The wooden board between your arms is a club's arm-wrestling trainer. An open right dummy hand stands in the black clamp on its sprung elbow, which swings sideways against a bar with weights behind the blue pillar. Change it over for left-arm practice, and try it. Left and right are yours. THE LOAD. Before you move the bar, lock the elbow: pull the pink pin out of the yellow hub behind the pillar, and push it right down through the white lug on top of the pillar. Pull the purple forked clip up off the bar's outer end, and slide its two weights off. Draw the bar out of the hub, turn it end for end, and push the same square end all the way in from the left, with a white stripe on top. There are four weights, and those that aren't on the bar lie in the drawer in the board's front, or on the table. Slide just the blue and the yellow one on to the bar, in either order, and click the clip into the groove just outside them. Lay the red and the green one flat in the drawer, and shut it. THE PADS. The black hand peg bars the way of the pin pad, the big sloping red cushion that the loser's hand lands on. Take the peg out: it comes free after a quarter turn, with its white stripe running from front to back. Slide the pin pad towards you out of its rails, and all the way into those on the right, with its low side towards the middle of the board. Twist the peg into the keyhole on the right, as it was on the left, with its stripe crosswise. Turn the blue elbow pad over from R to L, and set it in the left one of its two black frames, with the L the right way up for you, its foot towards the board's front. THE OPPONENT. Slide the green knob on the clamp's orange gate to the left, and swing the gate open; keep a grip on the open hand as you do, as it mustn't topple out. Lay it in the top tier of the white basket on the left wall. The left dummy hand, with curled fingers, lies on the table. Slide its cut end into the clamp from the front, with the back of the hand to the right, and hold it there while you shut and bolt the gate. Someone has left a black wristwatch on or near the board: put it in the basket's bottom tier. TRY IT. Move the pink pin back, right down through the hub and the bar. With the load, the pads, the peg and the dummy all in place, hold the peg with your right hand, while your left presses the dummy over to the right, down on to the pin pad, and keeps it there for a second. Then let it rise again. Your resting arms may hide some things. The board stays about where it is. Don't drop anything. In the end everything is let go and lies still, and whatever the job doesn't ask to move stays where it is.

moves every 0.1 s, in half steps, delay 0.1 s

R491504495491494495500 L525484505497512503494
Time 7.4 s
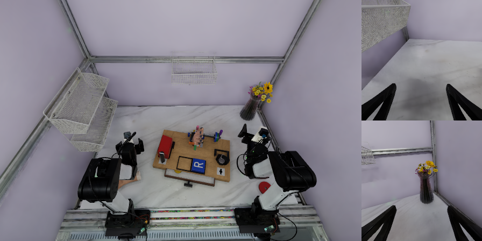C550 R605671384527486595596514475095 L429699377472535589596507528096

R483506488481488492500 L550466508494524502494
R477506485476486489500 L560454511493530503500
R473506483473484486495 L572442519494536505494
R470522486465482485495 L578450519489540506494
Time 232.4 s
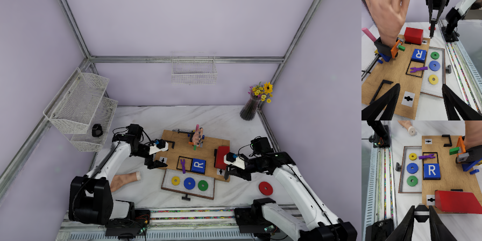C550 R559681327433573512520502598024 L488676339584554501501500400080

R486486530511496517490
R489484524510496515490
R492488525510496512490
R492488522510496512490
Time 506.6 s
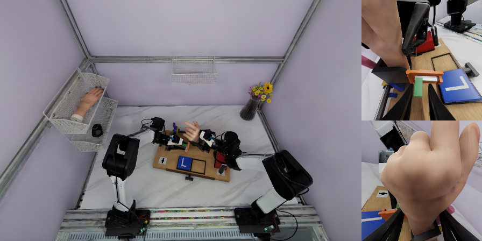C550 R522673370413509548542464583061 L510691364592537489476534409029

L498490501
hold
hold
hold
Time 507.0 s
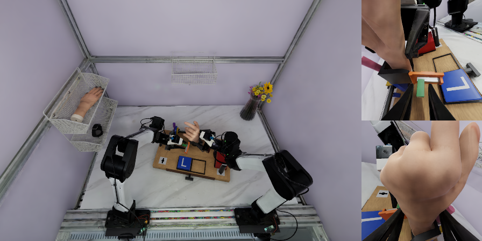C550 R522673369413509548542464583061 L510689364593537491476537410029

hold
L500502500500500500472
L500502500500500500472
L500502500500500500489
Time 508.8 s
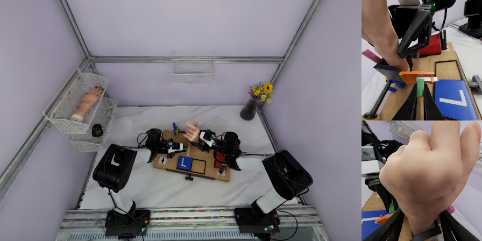C550 R522673369412509547541464584061 L512691359595527514503536407012

L507488525496446480490
L506488523495446478490
L505488525495446478490
L501488527495446478490
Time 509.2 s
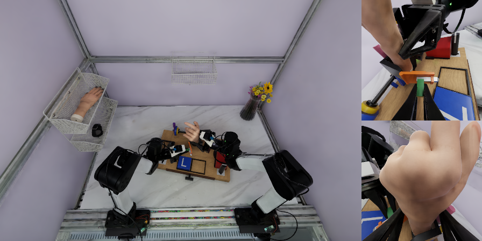C550 R522673369412509547541464584061 L514691359592520534526533409012

L499488527494444477490
L497488525494444477490
L496490527494444474490
L495490525494444474490
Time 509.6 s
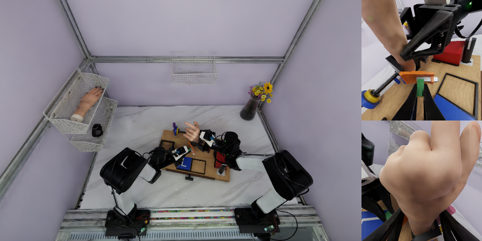C550 R522673369412509547541464584061 L516691358585515550544530415012

L492490525494444474490
L490490526494442474490
L489492524494442474490
L487492526493442472490
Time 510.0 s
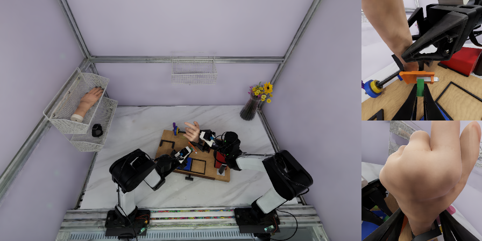C550 R522673369412509547541464584061 L518691359572509569566523428012

L485492525494442474490
L485492525494442474490
L483492524494442474490
L482494522495442475490
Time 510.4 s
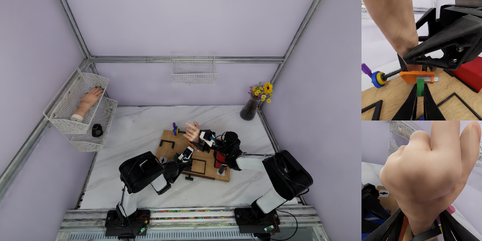C550 R522673369412509547541464584061 L520691359556505583582514444012

L479494522495448478490
L478496520498456481490
L477496519497460484490
L481498515499466486490
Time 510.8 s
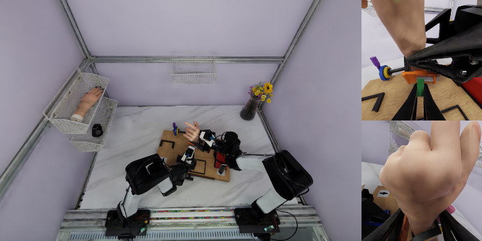C550 R522673369412509547541464584061 L520690361540503592591507460012

L486498511499468486490
L488498510498470488490
L489500509498470488490
L491500508498470488490
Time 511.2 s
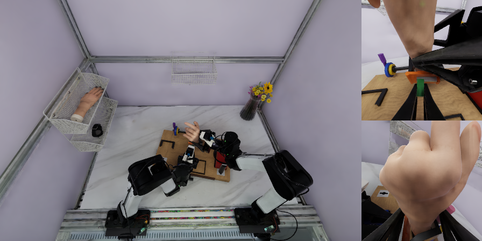C550 R522673369412509547541464584061 L520690362529503596596502470012

L493500508498470488490
L492500506498472488490
L492500506501478492490
L491500505501482494490
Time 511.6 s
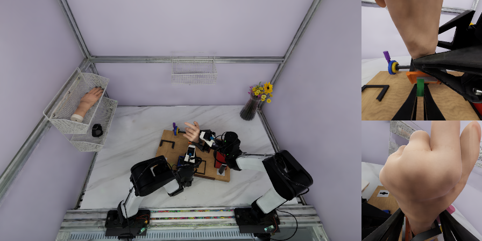C550 R522673369412509547541464584061 L520689363520503598598498480012

L498500504501486494490
L507500502502488496490
L504500502502490496490
L505500503502490496490
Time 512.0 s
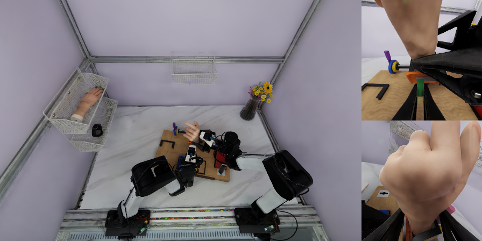C550 R522673369412509547541464584061 L521689362518503598598498482012

L507500502502490496490
L507500502502490496490
L510500502502490496490
L510500502502490496490
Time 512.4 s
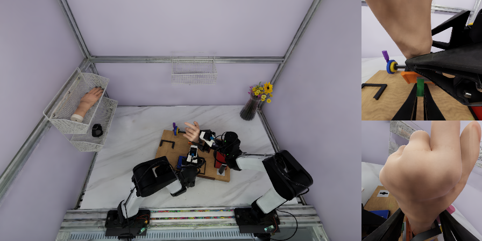C550 R522673369412509547541464584061 L523689362518503598598498482012

L507500502502490496490
L503500503502490496490
L503500503502490496490
L504500505502490496490
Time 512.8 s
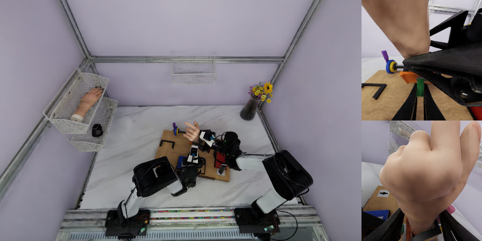C550 R522673369412509547541464584061 L523689362518503598598498482012

L504500505502490496490
L503500503502490496490
L503500503502494496490
L503500503
L504500505
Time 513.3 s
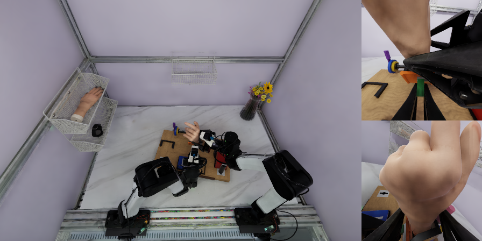C550 R522673369412509547541464584061 L523689362514502599599497486012

L503500503
L504500502
L505500503
L504500502
L505500503
L504500502500500497521
L504500502500500497521
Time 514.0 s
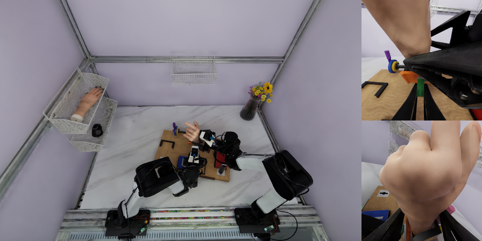C550 R522673369412509547541464584061 L523689362513502599599497487014

L503500503500502497517
hold
hold
L503500497500506503500
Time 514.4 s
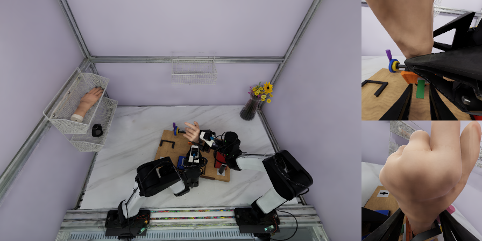C550 R522673369412509547541464584061 L523689363511502599599495489032

L502500477500506503500
L500500459500506503500
L490494436498506504500
L481482423498504504500
R500500500500502500522 L464456427498506507500
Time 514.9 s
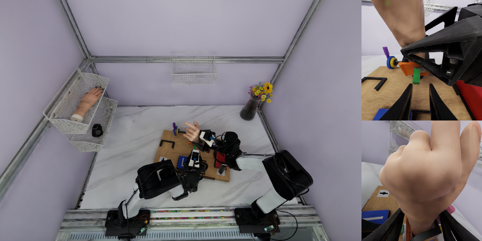C550 R522673369412509547541464584061 L525691356518504598598498482032

R500500500500500500522 L453438435496508511500
R501500502500502500520 L447440448494510518500
R501508502 L441456450490514529500
R500514500493500498500 L436480449486520540500
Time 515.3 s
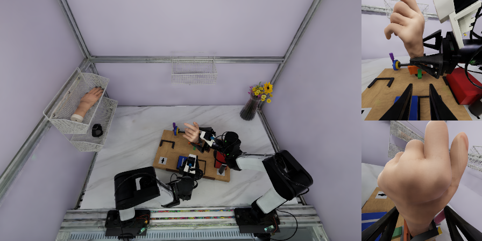C550 R522671369412507548542462583082 L519680345526504597597498474032

R500514500493500498500 L447506460486518540500
R500514500493500498500 L440522471485518545500
R499512498495500497500 L434538476483520555500
R524510485 L414540490478520562500
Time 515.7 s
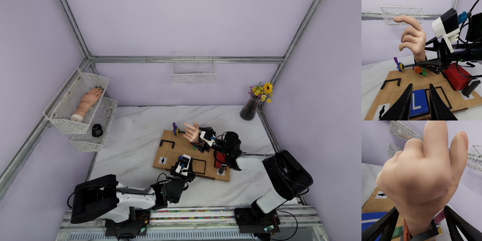C550 R522671370413507548542463583082 L513673339534509593594505465032

R550506472 L405532507476516563500
R568498460 L408534520472514567500
R573492454 L418534526469514566500
R554494456499496498500 L437524520470514555500
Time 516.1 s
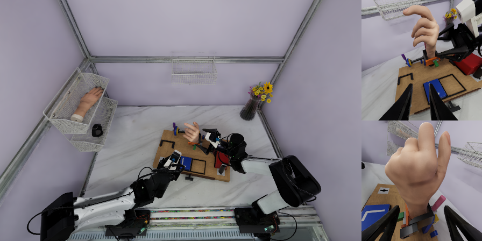C550 R530671367414508551545464582082 L498672342537527589588521457032

R540474454490506500500 L429502527468516549500
R529452453482520500500 L418482533464516545500
R526450459477528500492 L419462537467516535500
R523468468473532501492 L436460526469520525500
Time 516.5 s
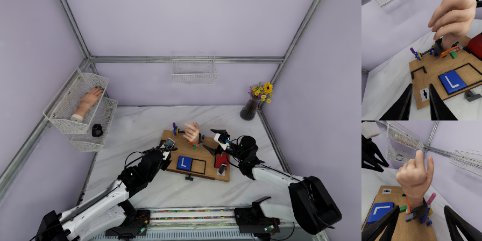C550 R537661360417506555550464579080 L485668351531546583583531453032

R521498485465534498495 L453476515469524522500
R518518500468526495500 L472498500475522517500
R520510499473528496500 L477486506480522511500
R521502494477530498500 L474472516482522507500
